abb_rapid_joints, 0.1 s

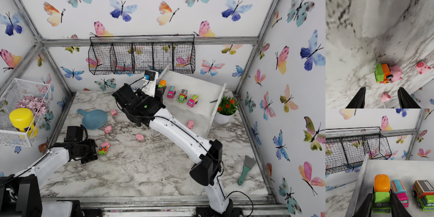R joints 54 117 129 -58 77 41, 399 -55 386, 87 -47 -18, -47 -88 6, 25. L joints -1 77 39 -28 11 -108, 284 272 61, 40 -19 -90, 90 29 34, 46. Camera -122 -61 893, 63 -1 -77, -1 -100 0
T_ROB_R: MoveAbsJ [53.8,116.6,129.3,-58.3,76.6,41.3], vmax, fine, tool0;
T_ROB_R: g_MoveTo 25.5;
T_ROB_L: MoveAbsJ [-1.1,77.0,39.2,-27.8,11.1,-107.7], vmax, fine, tool0;
T_ROB_L: g_MoveTo 46.0;

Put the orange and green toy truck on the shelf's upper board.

T_ROB_R: MoveAbsJ [52.3,112.7,120.6,-47.9,73.8,35.4], vmax, fine, tool0;
T_ROB_R: g_MoveTo 22.2;
T_ROB_L: MoveAbsJ [-2.2,82.3,38.4,-21.3,10.3,-109.0], vmax, fine, tool0;
T_ROB_L: g_MoveTo 45.2;
